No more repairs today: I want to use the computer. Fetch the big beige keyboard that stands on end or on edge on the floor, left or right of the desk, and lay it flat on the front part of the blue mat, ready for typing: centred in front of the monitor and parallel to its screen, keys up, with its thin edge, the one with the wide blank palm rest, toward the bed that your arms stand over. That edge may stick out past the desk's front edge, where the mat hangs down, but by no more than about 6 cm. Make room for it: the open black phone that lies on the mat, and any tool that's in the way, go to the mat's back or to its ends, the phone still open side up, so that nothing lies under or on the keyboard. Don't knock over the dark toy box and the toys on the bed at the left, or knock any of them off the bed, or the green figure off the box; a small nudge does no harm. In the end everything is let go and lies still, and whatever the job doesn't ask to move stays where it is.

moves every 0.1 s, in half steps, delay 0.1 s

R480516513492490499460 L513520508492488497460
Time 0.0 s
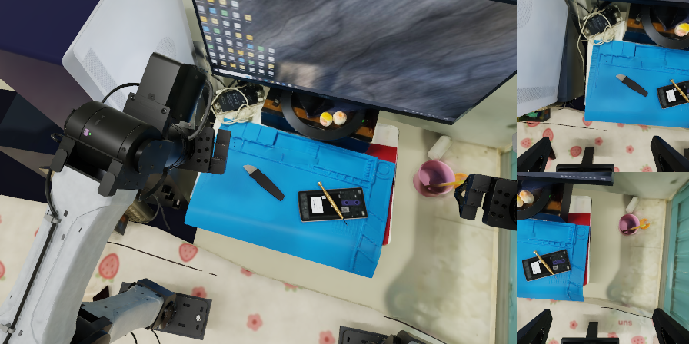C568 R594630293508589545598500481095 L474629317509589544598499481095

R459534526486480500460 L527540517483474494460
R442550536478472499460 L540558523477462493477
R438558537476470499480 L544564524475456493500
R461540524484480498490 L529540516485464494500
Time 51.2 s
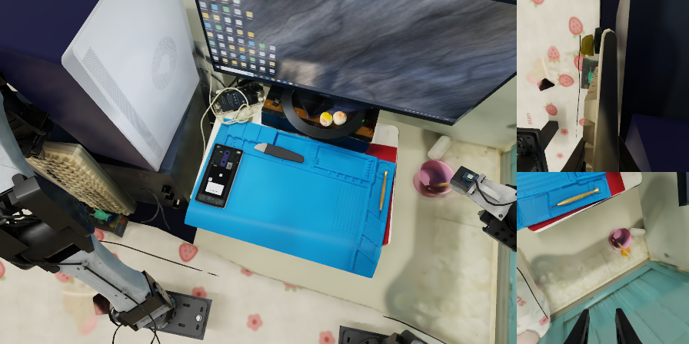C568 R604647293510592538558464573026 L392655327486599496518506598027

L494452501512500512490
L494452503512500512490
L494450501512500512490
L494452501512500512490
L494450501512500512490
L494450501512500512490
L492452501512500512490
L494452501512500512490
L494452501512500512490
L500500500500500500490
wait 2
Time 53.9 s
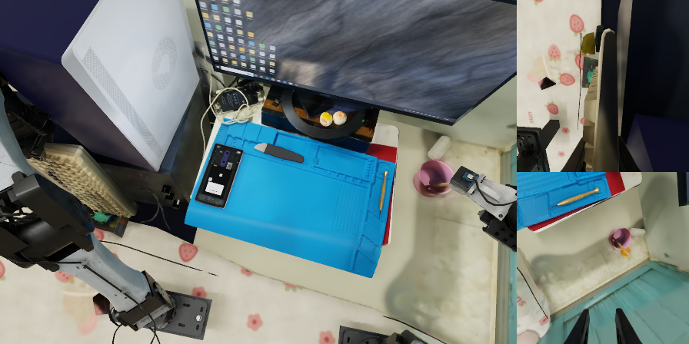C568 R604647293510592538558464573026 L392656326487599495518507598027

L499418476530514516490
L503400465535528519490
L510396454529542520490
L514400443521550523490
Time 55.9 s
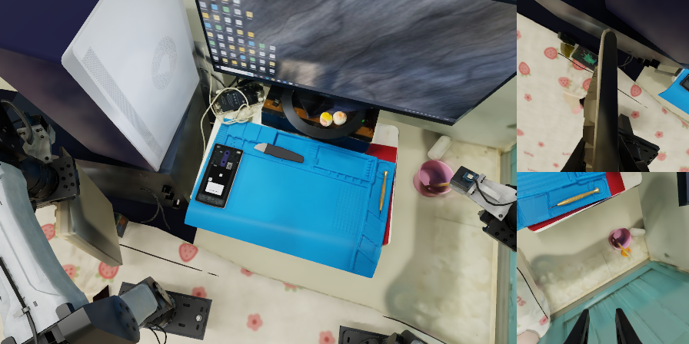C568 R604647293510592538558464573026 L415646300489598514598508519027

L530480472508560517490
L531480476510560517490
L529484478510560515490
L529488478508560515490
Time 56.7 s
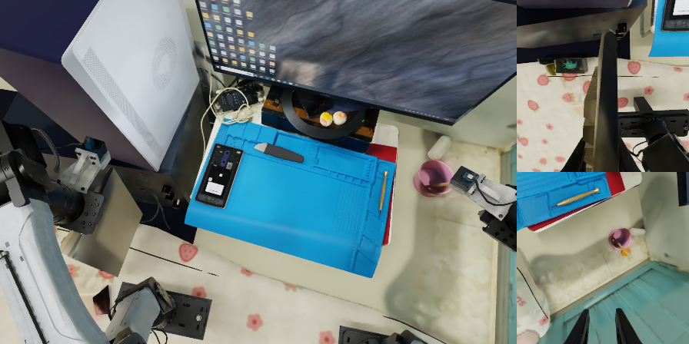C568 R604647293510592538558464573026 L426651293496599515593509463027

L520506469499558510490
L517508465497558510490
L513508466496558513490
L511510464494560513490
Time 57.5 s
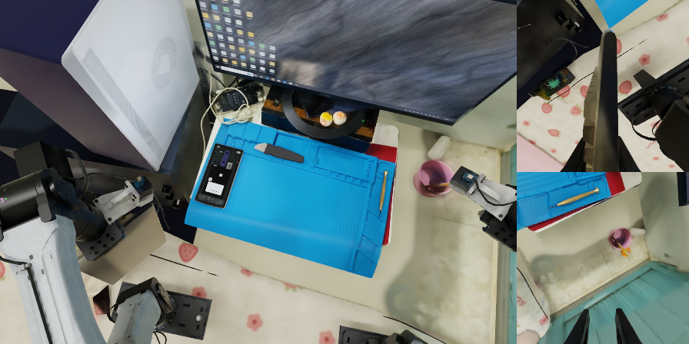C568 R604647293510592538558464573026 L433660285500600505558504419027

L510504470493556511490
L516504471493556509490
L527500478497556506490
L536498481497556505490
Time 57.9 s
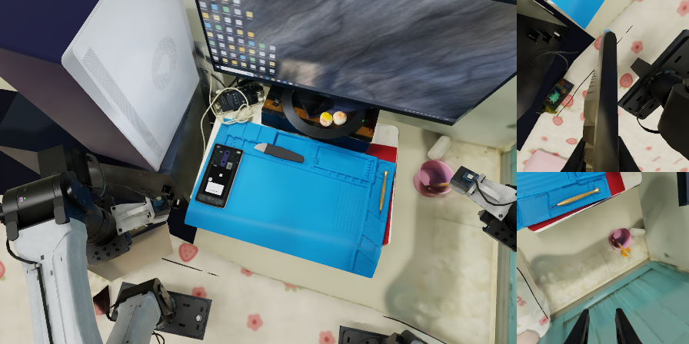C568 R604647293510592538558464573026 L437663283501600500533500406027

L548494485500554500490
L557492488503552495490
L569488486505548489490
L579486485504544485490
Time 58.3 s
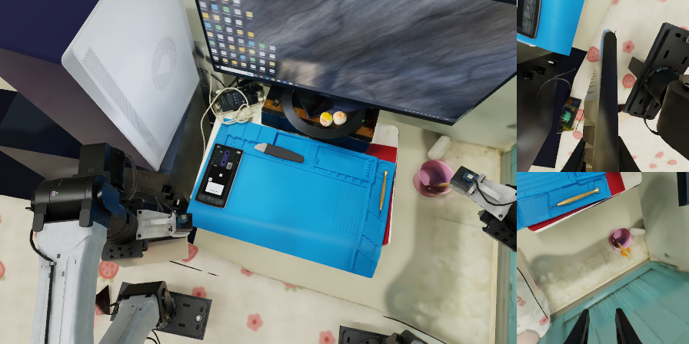C568 R604647293510592538558464573026 L447664283502600499502499400027

L559486486504528487490
L558482484502520486490
L554480482502516486490
L556478480500518488490
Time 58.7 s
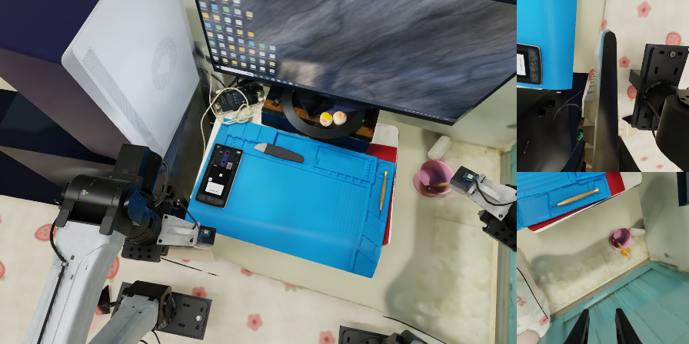C568 R604647293510592538558464573026 L458664282509600498481499402027

L540476484502510488490
L536476485500506488490
L530474486503504490490
L530474486503506492490
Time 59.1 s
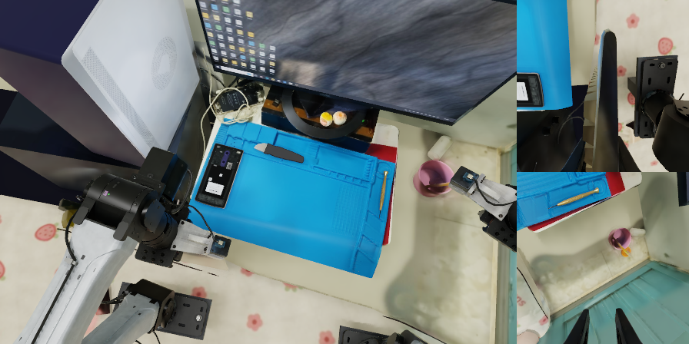C568 R604647293510592538558464573026 L465664280512599494472498404027

L529472488503506490490
L525472490503502490490
L523472491503502490490
L521472491503502490490
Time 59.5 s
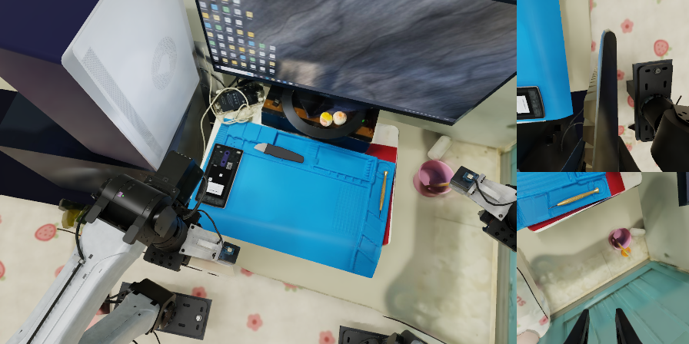C568 R604647293510592538558464573026 L469664278512599493467497406027

L521470491502502488490
L521470491502502488490
L517470492503500490490
L513472492503498490490
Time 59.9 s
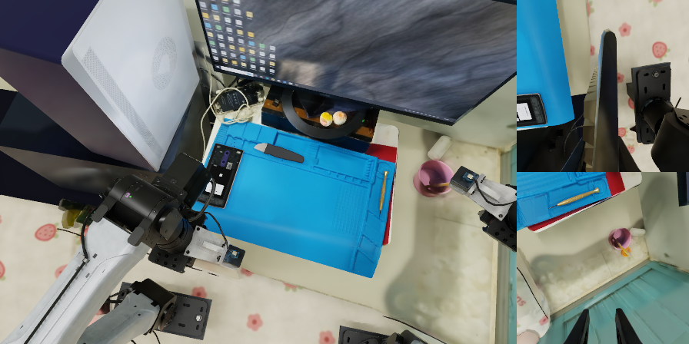C568 R604647293510592538558464573026 L471664277513599492464497407027

L507472495503496490490
L505472495503496492490
L505472495505496491490
L505472495505496491490
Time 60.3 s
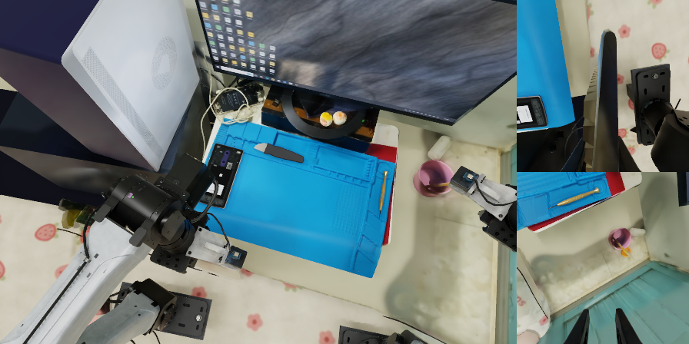C568 R604647293510592538558464573026 L471664277513599491464497407027

L505472495505498491490
L504472497505498491490
L504472497505498491490
L504472497505498491490
L504472497505498491490
L504472497505498491490
L504472497505498491490
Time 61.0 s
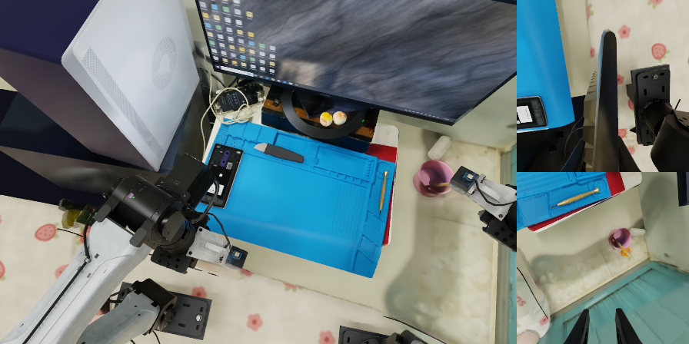C568 R604647293510592538558464573026 L472664277513599492464497407027

L503476495503498492490
L501484492501498494490
L499494490
L497498492
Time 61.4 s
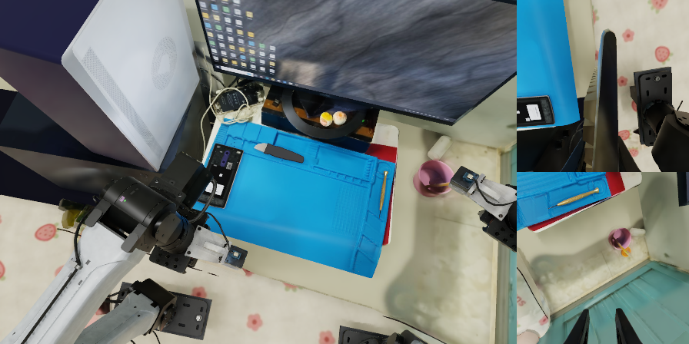C568 R604647293510592538558464573026 L472661277516598494464500407027

L497498494
L499498496
hold
hold
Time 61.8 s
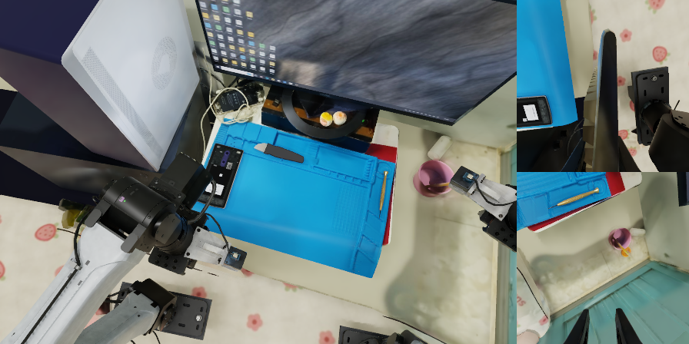C568 R604647293510592538558464573026 L472661277516598493464499407027

hold
R500500500500500500540 L520490487503510492490
R500500500500500498540 L539480478504522487490
R498500500500500500525 L556472466506532483490
R500500500500500500505 L563466463507536479490
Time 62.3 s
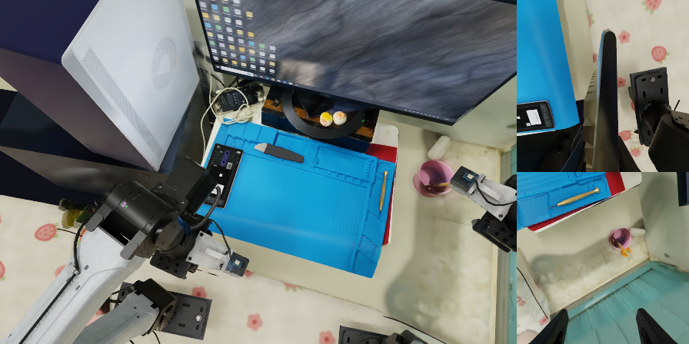C568 R604647293510592538558464573067 L476659274518598493455502411027

L563464461507534477490
L559464461507532475490
L557458462509532475490
L560454463508532473490
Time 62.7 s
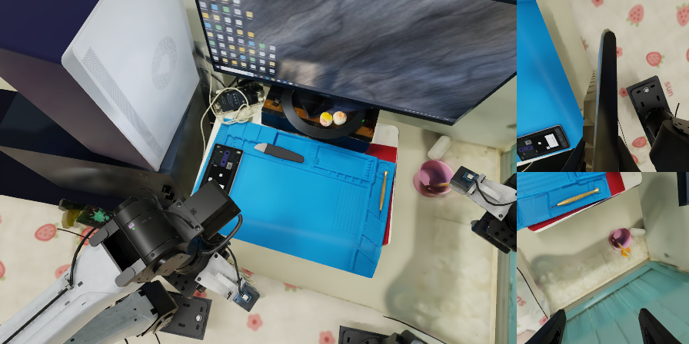C568 R604647293510592538558464573069 L483654266523597491438508422027

L562446467510532468490
L563440471511532464490
L565432477515530462490
L570424482516530457490
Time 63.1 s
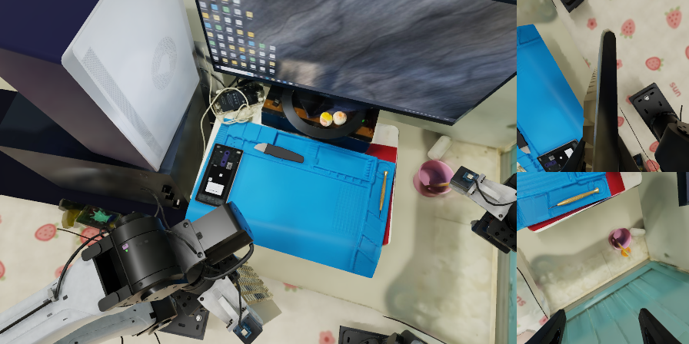C568 R604647293510592538558464573069 L488648259530595489426516435027

L574410498520528453490
L576402512523526448490
L569420517520520455490
L573422530524520456490
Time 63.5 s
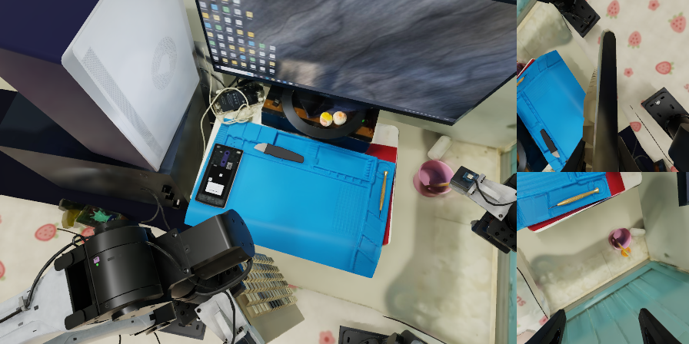C568 R604647293510592538558464573069 L493637258542591491422530445027

L579420544526520456490
L584414549528520454490
L593408562529518449490
L600408569529518448490
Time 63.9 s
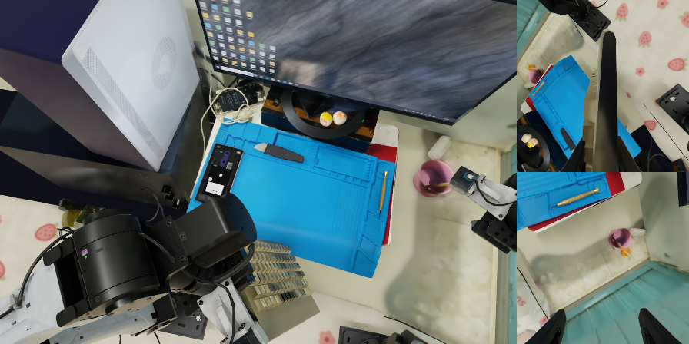C568 R604647293510592538558464573069 L497631262546588493422537450027

L609406576529520448490
L597420559528518452490
L603420560528520452490
L610416563527518450490
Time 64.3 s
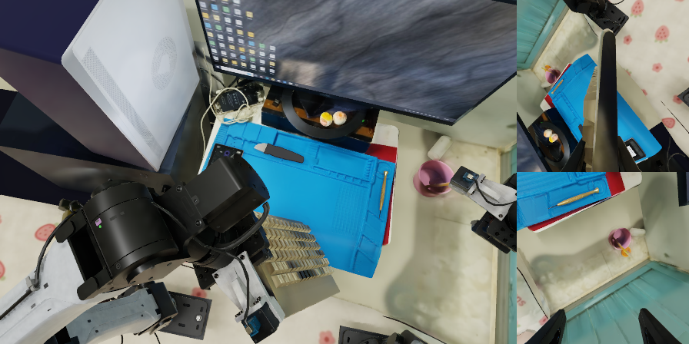C568 R604647293510592538558464573069 L503626269551586495422543455027

L617412571527518450490
L626414577529516448490
L606420562527514450490
L608418564529514448490
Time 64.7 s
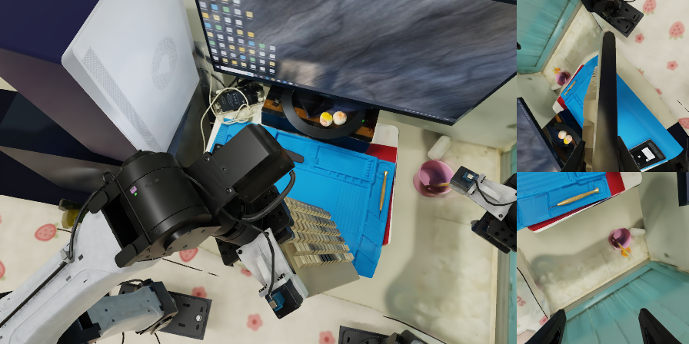C568 R604647293510592538558464573069 L513623277554584495423547457027

L610416563529516448490
L623416572527516446490
L610420562527514448490
L614420565529514446490
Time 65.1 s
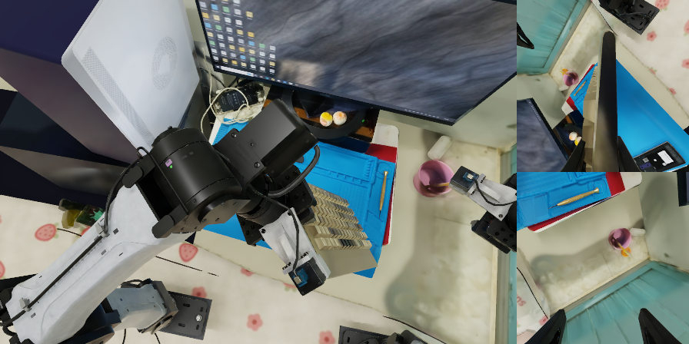C568 R604647293510592538558464573069 L521623283556583495423549459027

L614416565529514446490
L625418571528514444490
L611420561528514444490
L614424563528514442490
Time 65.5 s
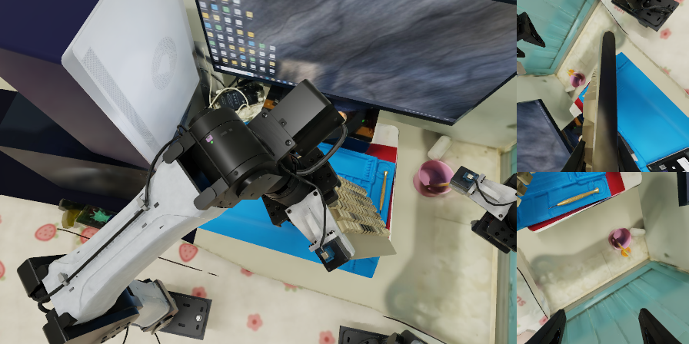C568 R604647293510592538558464573069 L530624289558581495425552460027

L605420556527512444490
L603436556522512442490
L603452558520512441490
L582466551518510443490
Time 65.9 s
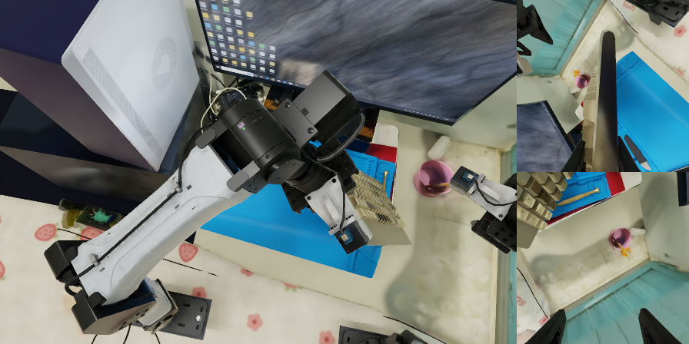C568 R604647293510592538558464573069 L536627294562578494427555460027

L564478542515510447490
L549468534515508451490
L542454528516506453490
L545460530514506458490
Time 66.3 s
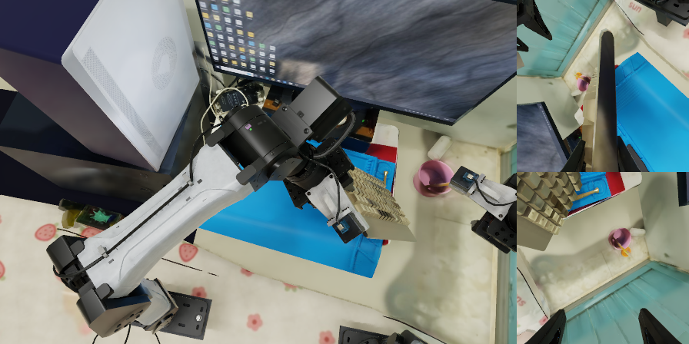C568 R604647293510592538558464573069 L537633296565576492429556457027

L545468530513504462490
L543476532511504464490
L543484532509504466490
R474500502507492505500 L529498536504500467490
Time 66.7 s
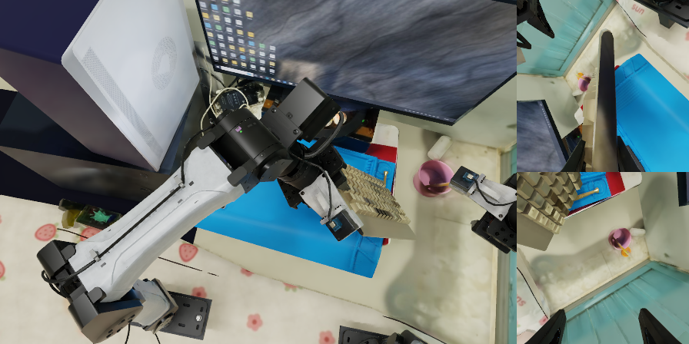C568 R604647293510592538558464573069 L535634297567573492432557455027

R448498503514484510500 L513512539498496468490
R424496505520478513500 L504520544494492469490
R415490510525474517500 L498526547492488473490
R415490512527472518500 L496528547490486475490
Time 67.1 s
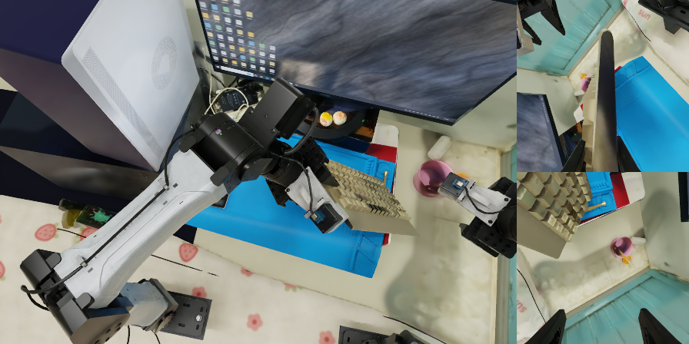C568 R595647292502590544553462575069 L531636299574567491440560447027

R417492516527472520500 L492532547491486477490
R417492514527472520500 L490532548491486477490
R415490514527472522500 L490534548491486477490
R417486514527470522500 L490534548491486477490
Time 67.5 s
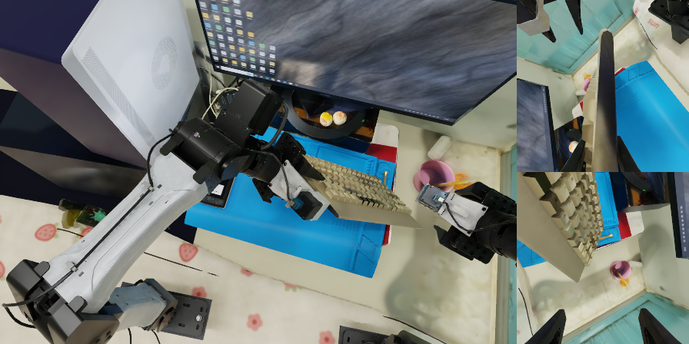C568 R583647292488584553547457577069 L526638302580559491449560438027

R419486513527472522500 L493534549489486479490
R443488512521478517500 L502530544494490485490
R447488509518480516500 L502530542496490486490
R451488511518482516500 L502532540498492486490
